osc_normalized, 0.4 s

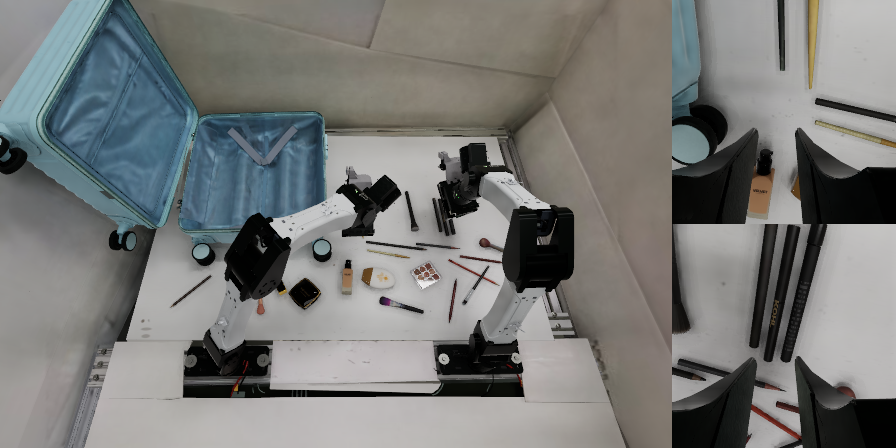R 391 -293 69, 36 9 -93, 26 -97 1, 33. L 328 -10 89, 50 6 -86, 4 -100 -4, 31. Camera -168 40 965, 51 0 -86, -1 -100 0

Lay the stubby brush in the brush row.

[-0.179, -0.326, 0.004, 0.007, 0.003, 0.392, 0.31, -0.285, 0.225, -0.023, 0.001, 0.001, 0.012, 0.33]
